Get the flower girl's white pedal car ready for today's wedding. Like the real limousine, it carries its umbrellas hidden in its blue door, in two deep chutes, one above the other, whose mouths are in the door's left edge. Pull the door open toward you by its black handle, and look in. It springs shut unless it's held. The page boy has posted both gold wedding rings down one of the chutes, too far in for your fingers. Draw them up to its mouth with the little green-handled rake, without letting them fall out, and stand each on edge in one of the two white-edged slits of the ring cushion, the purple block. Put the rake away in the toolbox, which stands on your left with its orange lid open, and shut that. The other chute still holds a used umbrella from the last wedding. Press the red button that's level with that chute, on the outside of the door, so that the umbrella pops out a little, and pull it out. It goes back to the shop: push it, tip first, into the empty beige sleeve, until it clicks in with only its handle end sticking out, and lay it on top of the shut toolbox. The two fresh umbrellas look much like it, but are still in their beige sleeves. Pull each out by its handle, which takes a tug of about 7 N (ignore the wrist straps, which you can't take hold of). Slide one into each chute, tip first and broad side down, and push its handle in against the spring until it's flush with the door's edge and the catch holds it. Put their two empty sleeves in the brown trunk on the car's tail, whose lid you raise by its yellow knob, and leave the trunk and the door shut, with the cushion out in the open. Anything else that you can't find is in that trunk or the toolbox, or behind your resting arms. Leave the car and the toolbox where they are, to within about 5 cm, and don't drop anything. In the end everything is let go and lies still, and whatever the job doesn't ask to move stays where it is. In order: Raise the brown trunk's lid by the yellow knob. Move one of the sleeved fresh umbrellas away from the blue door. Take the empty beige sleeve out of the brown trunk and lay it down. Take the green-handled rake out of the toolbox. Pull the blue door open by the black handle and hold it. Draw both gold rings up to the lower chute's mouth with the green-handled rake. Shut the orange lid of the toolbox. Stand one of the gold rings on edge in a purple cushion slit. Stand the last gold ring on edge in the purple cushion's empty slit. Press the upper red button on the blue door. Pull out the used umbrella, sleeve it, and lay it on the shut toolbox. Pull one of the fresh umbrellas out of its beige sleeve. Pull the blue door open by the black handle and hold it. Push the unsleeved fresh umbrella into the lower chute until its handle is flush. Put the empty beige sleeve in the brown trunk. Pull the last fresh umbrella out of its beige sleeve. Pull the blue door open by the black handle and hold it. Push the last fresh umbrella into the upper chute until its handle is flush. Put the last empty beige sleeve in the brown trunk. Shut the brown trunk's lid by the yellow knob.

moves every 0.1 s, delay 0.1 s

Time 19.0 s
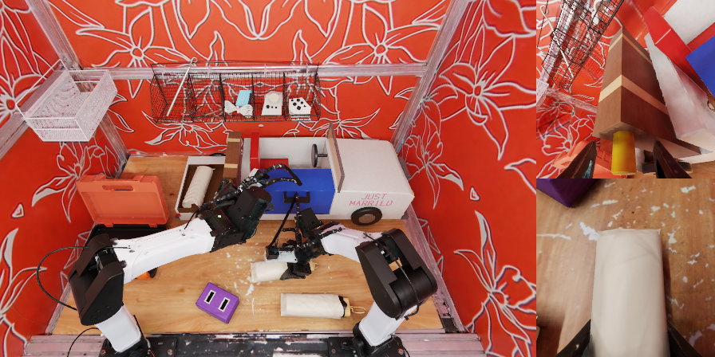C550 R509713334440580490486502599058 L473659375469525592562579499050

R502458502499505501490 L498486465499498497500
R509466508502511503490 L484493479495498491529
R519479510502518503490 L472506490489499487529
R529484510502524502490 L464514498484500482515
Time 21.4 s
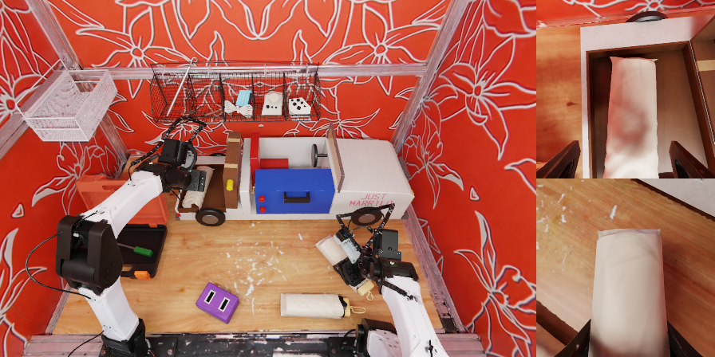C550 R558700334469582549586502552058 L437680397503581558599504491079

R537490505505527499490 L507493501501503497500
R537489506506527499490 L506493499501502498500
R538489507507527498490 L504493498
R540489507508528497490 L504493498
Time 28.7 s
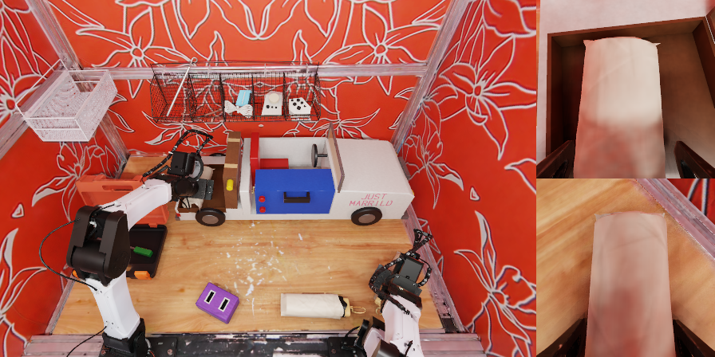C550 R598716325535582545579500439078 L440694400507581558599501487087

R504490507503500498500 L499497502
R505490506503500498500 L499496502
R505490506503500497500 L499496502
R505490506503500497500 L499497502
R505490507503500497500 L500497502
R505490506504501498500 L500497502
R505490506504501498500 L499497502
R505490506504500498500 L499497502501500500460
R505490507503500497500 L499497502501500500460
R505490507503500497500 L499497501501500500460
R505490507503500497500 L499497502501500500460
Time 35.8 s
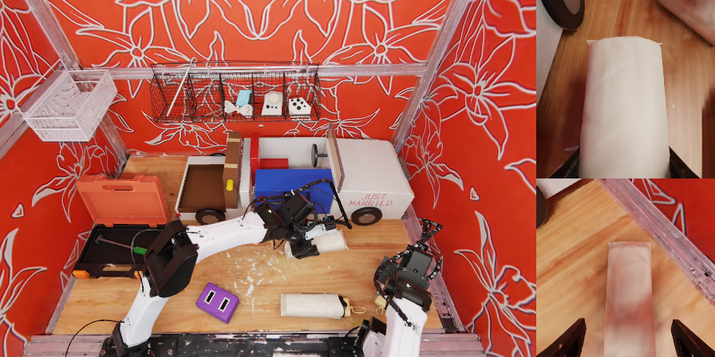C550 R597701325536580548580500439078 L539700346560580510514501401058

L527513481498513501490
L537512482499515499490
L532518483499512498490
L523523487499509498490
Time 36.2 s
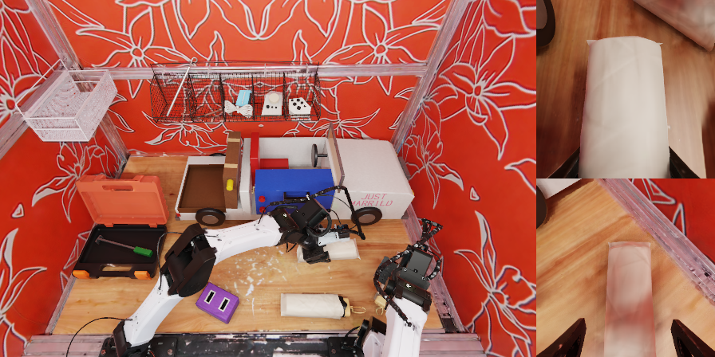C550 R597701325536580548580500439078 L549704343560580504504502400058

L509526490498505500490
L504521494499503500490
L502516495499503499490
L500516494
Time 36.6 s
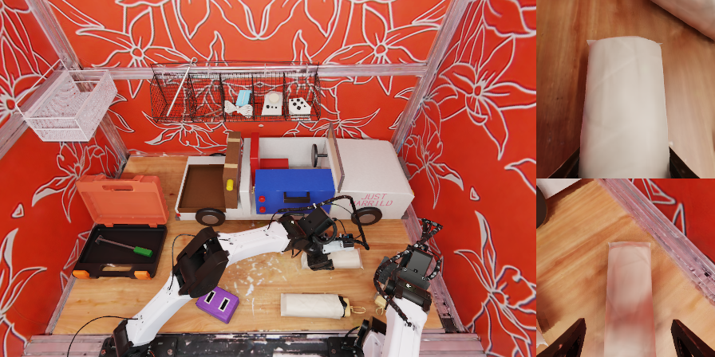C550 R597701325536580548580500439078 L551712341559581500500500400058

L498518493498503501490
L498517493498503501490
L499513493498502501490
L499510493
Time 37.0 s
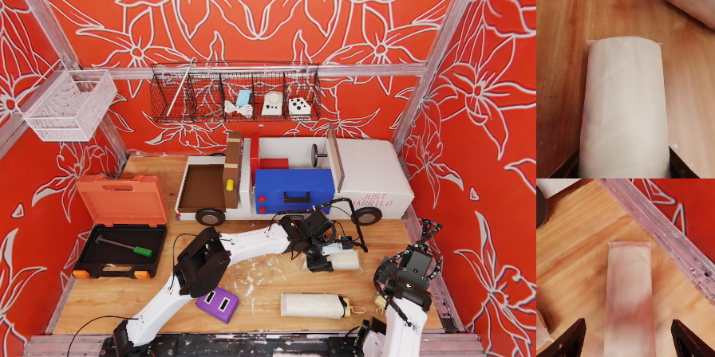C550 R597701325536580548580500439078 L551715340559581500500500400058

L498510493498502501522
L498511493498502501522
L498510493498502501520
L498510493498502501500
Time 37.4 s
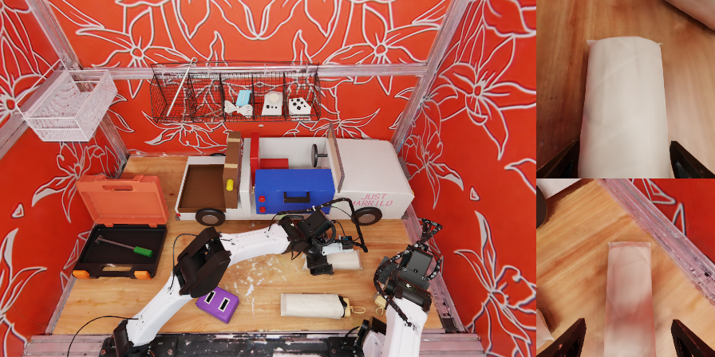C550 R597701325536580548580500439078 L551715340559580500500501400079

L498509493498502501500
L498509493498502501500
L498507494
L498504496499501501500
L497501497
L497498498499500500500
L497498499
L497498499
L497498498
L498498498
L498498498
L497498498
L497498498
L498498498
L498498498
L498498498
L498498498
L497498498
L498498498
L498498497
L498498497
L498498498
R497498502503503502483 L495483499500499500500
R493494504505505505483 L492468499
R490492506507507507491 L489453500501498499500
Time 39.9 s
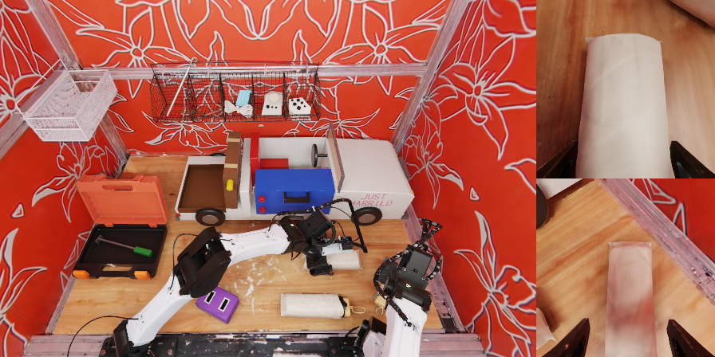C550 R597701325536580549579501439067 L551715340559581500500500400079

R492492504506507506500 L491449501502498498500
R490489506507509508500 L486446509504490495460
R487485507509512510500 L478452516505482494460
R479479514513512514500 L468465518505476495472
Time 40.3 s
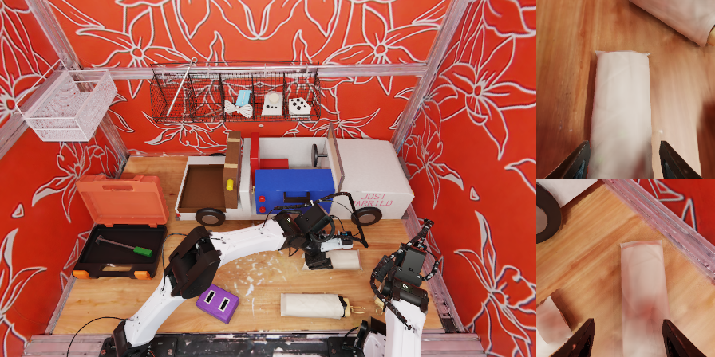C550 R593700327533579552576510436062 L548706340559580503503501400051

R473475517515512516500 L467472522506473495492
R478479515513511514500 L476476521506477495500
R478479516514511514500 L477478521506477495500
R478477518515511514500 L474479520506476495500
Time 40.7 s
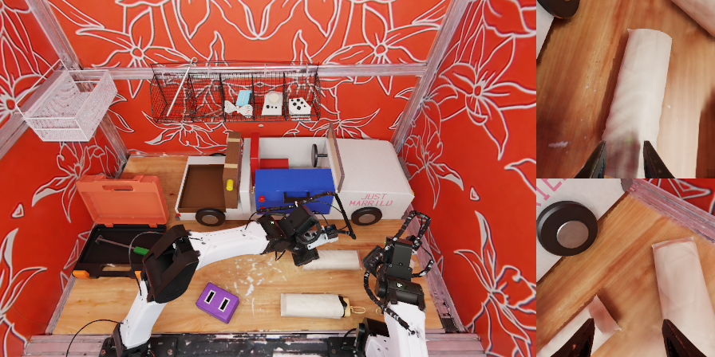C550 R584694333525575561570529435062 L537702342557581517524504403033

R481477518514509513500 L473481517505479495500
R480473522516510514500 L472478518506478495500
R478471524517511515500 L471478519506477494500
R478475522515509513500 L473479517506479495500
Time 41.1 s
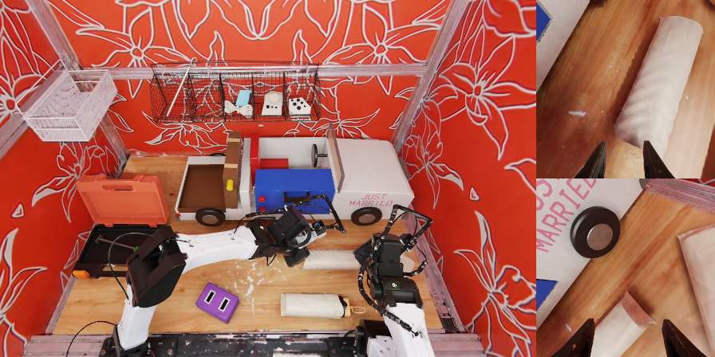C550 R575689337518570569562545436062 L529701344552580529541507409033

R477474522516510514500 L471480517506478495500
R477472523517511516500 L469481517506476495500
R479473521516510514500 L471483515505479496500
R478470522517510515500 L469483516506478496500
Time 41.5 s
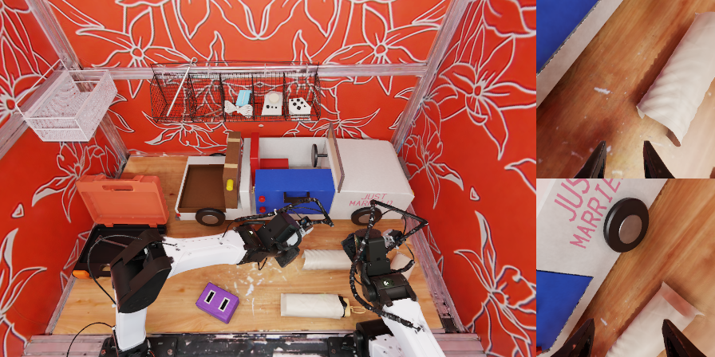C550 R565685343511564576553561441062 L520700346546579541557509418033

R477469523517510517500 L467483516506476496500
R479471521516509515500 L469484514506479497500
R477469522516509516500 L467484514506478497500
R475468523517510517500 L464485514506477497500
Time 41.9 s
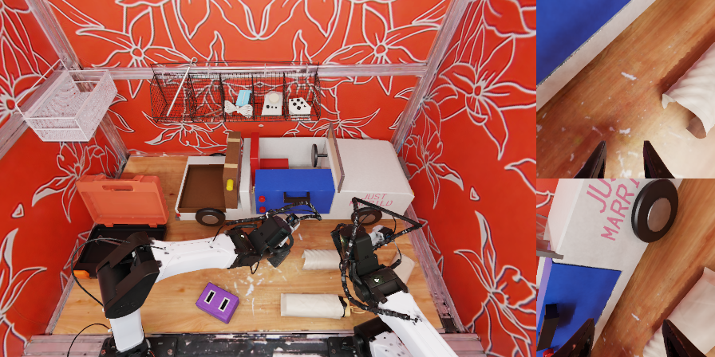C550 R556680348506556583541574447062 L511699348538577551571511430033

R477469521516509516500 L465487512506478497500
R476468522517509517500 L462488511506477498500
R475467522518509518500 L459489510506476499500
R477468520517508517500 L462490508505479500500
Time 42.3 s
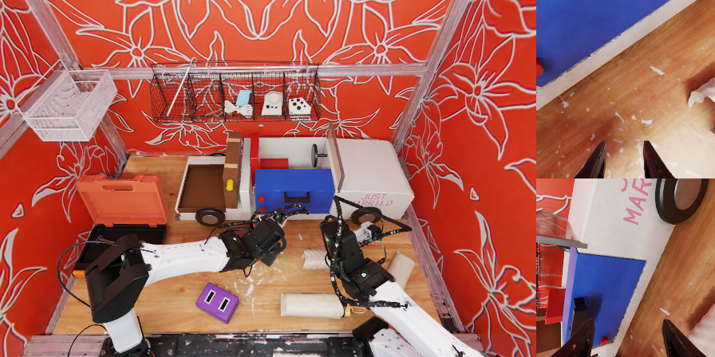C550 R545676353501546589527585456062 L501698350527575560584513447033

R479468520516508517500 L456490508505477500500
R481469519515509516500 L451491507505474501500
R478469519515508516500 L444492506506471501500
R476470518515507516500 L442492506507470501500
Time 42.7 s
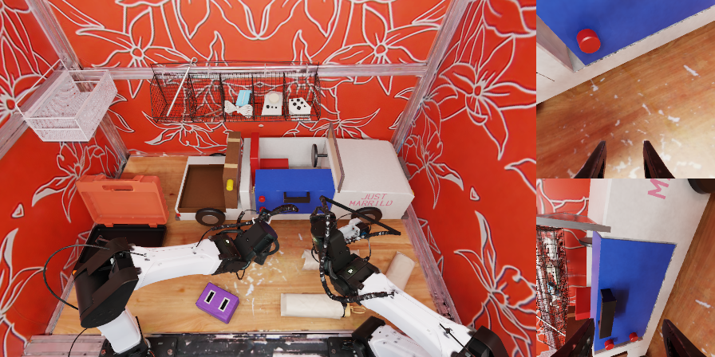C550 R538672357500537593514592464062 L492698351515574566591514462033

R472476518513506515500 L441492505507470501500
R466481519511505513500 L441492505507470501500
R474485516508504510500 L454492504506477501500
R487486511507504507500 L452492502506477502500
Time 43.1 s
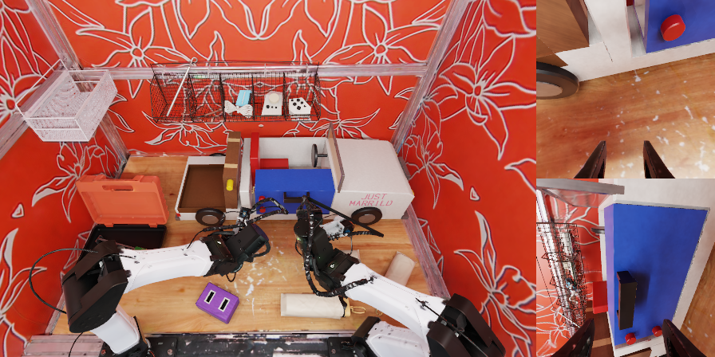C550 R527670362498529596504596471062 L478697352498571570598515487033

R499485506505504506500 L449493500506475502500
R501487504504503504500 L442493499507472503500
R501490503503502502500 L438493498507471503500
R501491503502502501500 L437493497507471503500
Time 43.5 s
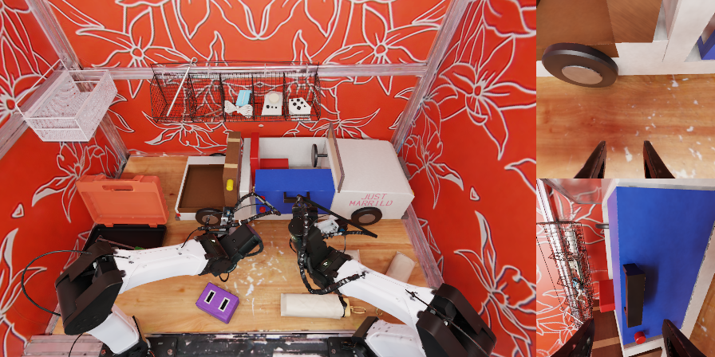C550 R525668363498525597498597475062 L465697353480569570598515512033

R501492503 L437493496507471503500
R501499501500501499500 L437493495508471504500
R501506500498500497500 L437493493507472504500
R501506500498500497500 L437494492507472505500
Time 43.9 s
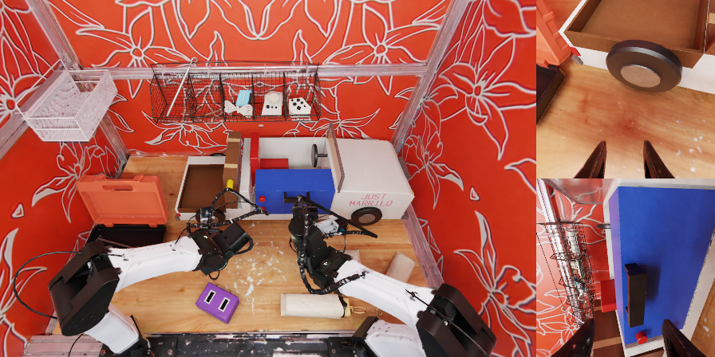C550 R525668363498525597498597475062 L451697353465566566592514536033

R501506500498500497500 L438493491507473505500
R501505500498500497500 L439493490507473505500
R501506500498500497500 L439494489506474505500
R501505500498500497500 L454492491505481505500
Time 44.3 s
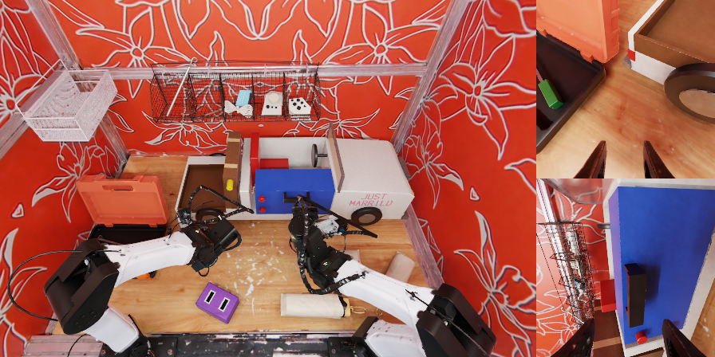C550 R525668363498525597498597475062 L436698352448564557579511560033

R501505500498500497500 L455492490505482505500
R501505500498500497500 L453493489504481506500
R501505500498500497500 L459494490503484506500
R501504500498500497500 L456495489502482507500
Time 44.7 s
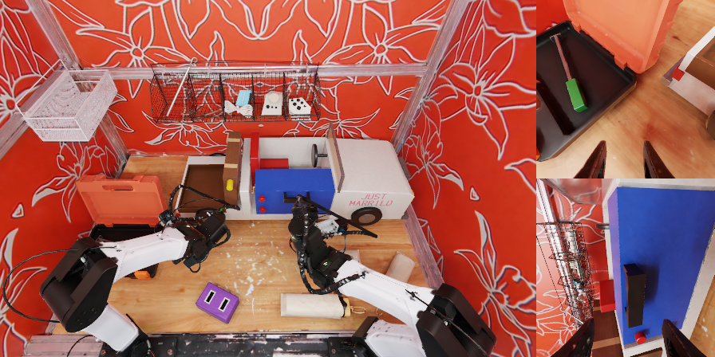C550 R525668363498526597499597474062 L422698351437562546564508576033

R501504500498500497500 L454496488502481507500
R501504500 L460497488501485507500
R500503500 L456499486500483508500
R500503500 L458501485498484508500
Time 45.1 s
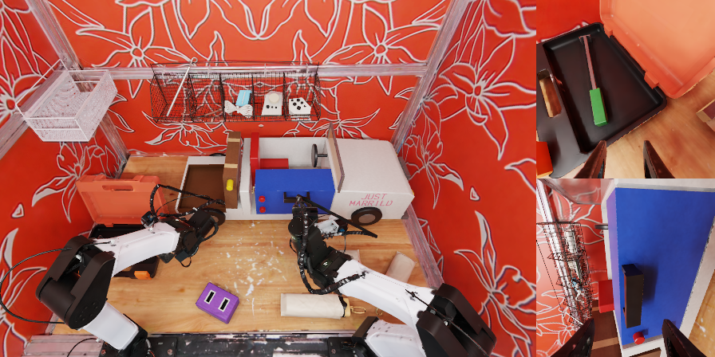C550 R525668363498526597499597474062 L413698351431561538552505586033

R500502500 L462501487498485508500
R500502501 L463500487497487508500
R500502500 L468499488497489507500
R500502501 L470497488497490507500
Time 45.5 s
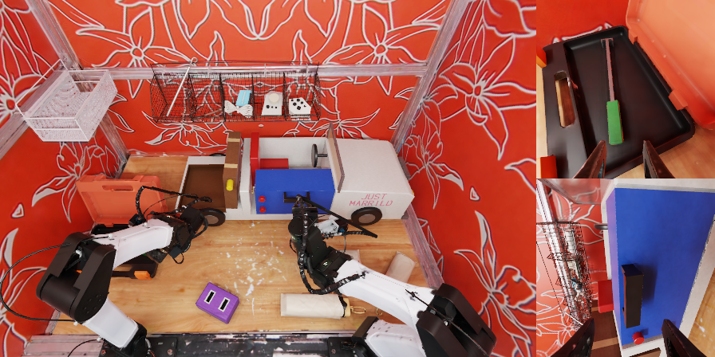C550 R525669363498526596499596474062 L403700349425561527537504593033

L473497489497491507500
L478497490497493507500
L481497491497494507500
L486496491497496507500
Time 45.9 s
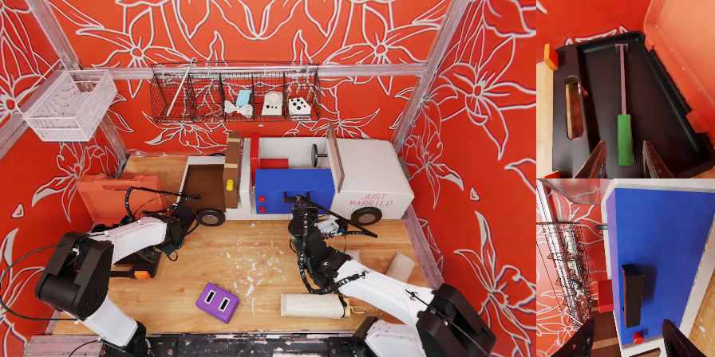C550 R525669363498526596500596474062 L398700348423561521529504596033

L489495492496498507500
L493495495498499505500
L495495498499499503500
R500497501 L497496500500499502500
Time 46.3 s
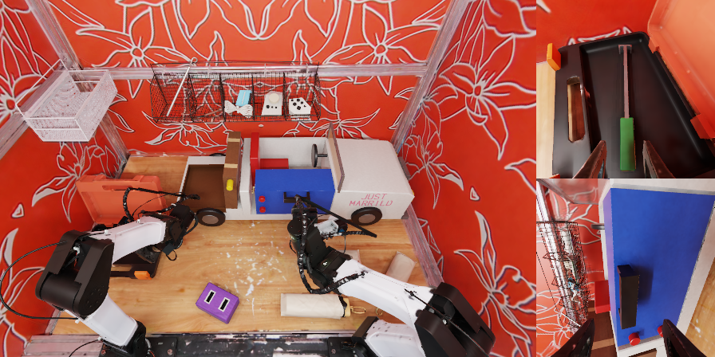C550 R525670363499528596501596472062 L397701348423561520528504596033

R500497501 L499496502501499500500
L499496501
L498496500
L497496498
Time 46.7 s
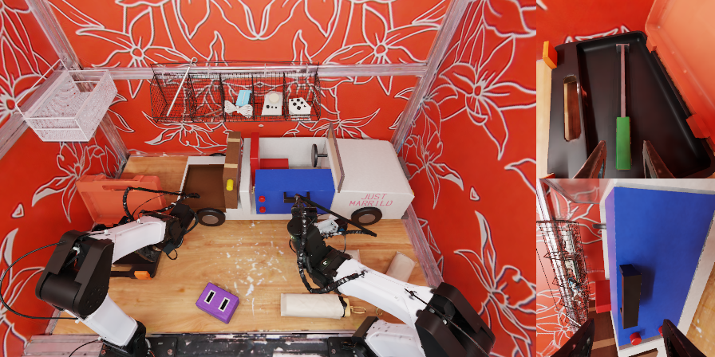C550 R525669363499527596501596473062 L398701349424561521528502596033

L497496498
L497496497
L496495497
L496495497
L496496497
L496496497
L496495497
L496495497
L496496497
L496495497
L496496497
L496496497
L496495497
L496495497
L496496497
L489508500499499504500
L483518502499498505500
L481520500498498506500
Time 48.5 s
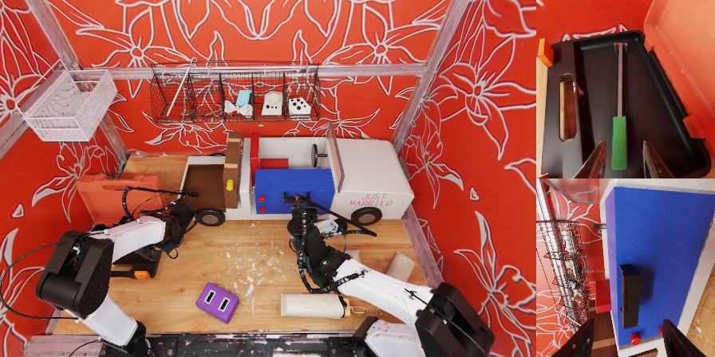C550 R525669363499527596501596473062 L397702350424562522527499596033

L483522495495499506500
L486517494495500506500
L487516492495500506500
L489510492495500506500
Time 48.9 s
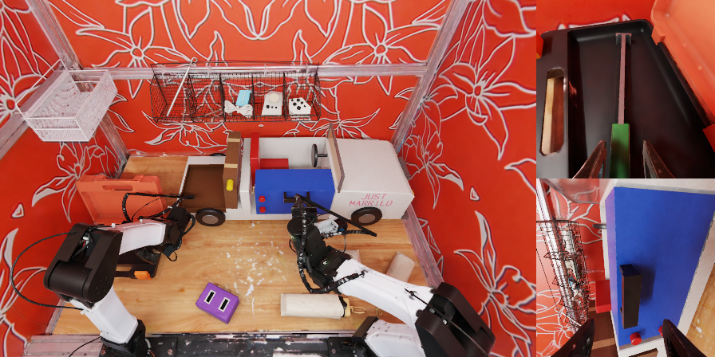C550 R525669363499527596501596473062 L394710350424562519525501597033

L489508492495500506500
L490507493496500506500
L489508491495500506500
L489507490495500506500
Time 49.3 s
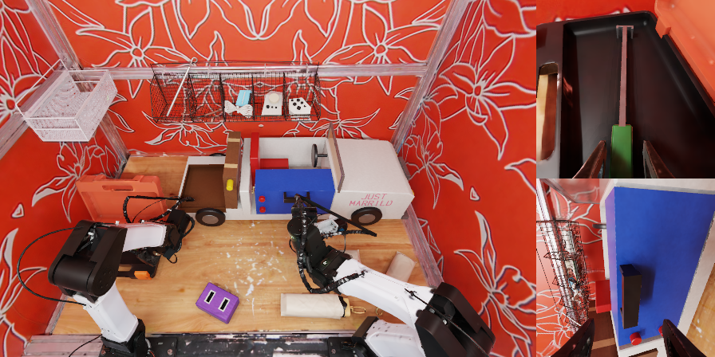C550 R525669363499527596501596473062 L393713350424562519525501597033

L490502491495500506500
L491501491494500505500
L494501492495500504500
L496501495496500503500
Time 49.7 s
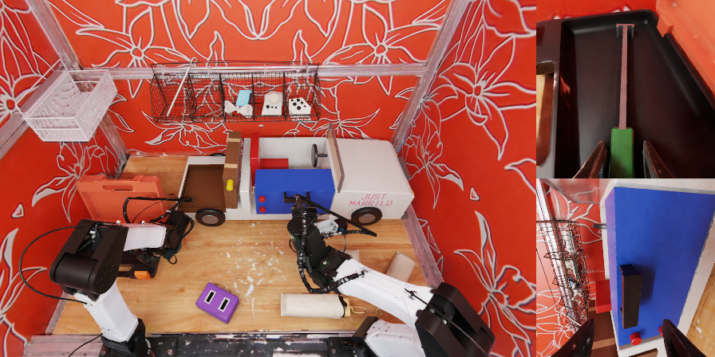C550 R525669363499527596501596473062 L392714350423561519525500597033

L498501497498500502500
L499501497
L499501497
L498501495497500502500
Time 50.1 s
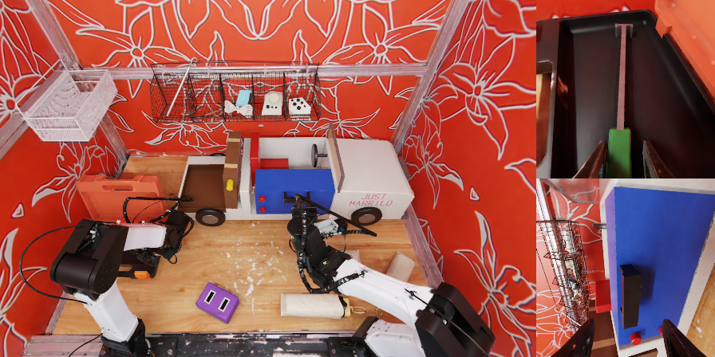C550 R525669363499527596501596473062 L392714351423561520525499597032

L497501495497500502500
L497501495497500502500
L497501494496500502500
L497501494496500502500
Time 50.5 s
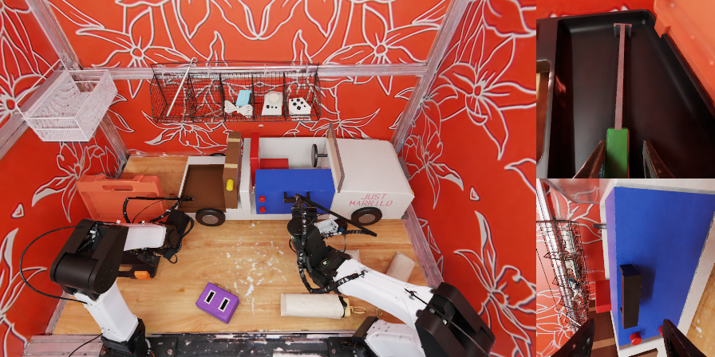C550 R525669363499527596501596473062 L393714351424561521525498597032

L497501493496500502500
L497501493496500502500
L497501493496500502500
L497501493496500502500
L497501493496500502500
L497501493496500502500
L497501494496500502500
L497501494496500502500
L498501494496500502500
L498501494496500502500
L497501494496500502500
L497501494496500502500
L497501494496500502500
L498501494496500502500
L497501494496500502500
L497501494496500502500
L498501494496500502500
L498501494496500502500
L497501494496500502500
L498501494496500502500
L498501494496500502500
L498501494496500502500
L498501494496500502500
L498501494496500502500
L498501495497500502500
L499501496497500501500
